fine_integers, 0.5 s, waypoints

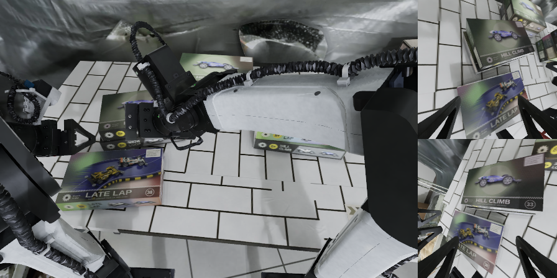R 288 148 141, 45 51 -73, 35 -85 -38, 94. L 259 319 125, 57 -38 -73, -16 -92 35, 94. Camera -90 7 558, 64 3 -77, 4 -100 -1
28823,14809,14068,-25215,-3229,-7574,9400,25866,31857,12459,26026,-576,8694,9400

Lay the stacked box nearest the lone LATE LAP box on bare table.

38650,11396,13561,-25873,-4426,-6400,9400,34679,30543,13735,26616,962,8617,9400
